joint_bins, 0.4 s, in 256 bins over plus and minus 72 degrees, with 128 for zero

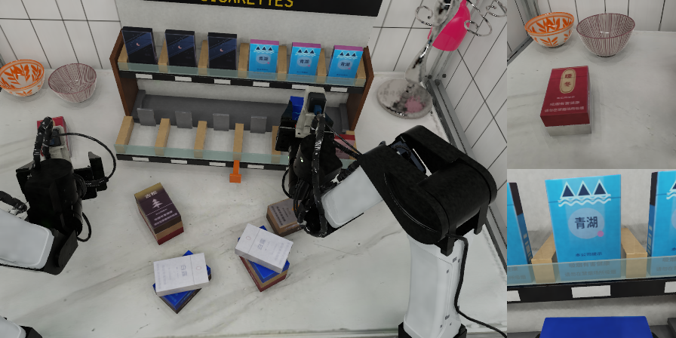R joints 31 114 41 78 36 0, 454 -152 168, 99 -9 7, -9 -99 -5, 51. L joints -10 91 18 56 -26 -3, 375 312 102, 92 28 -29, 26 -96 -10, 92. Camera -120 3 742, 59 -7 -80, -5 -100 5

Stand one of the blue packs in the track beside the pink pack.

127 132 132 125 128 128 107 128 128 128 128 128 128 255
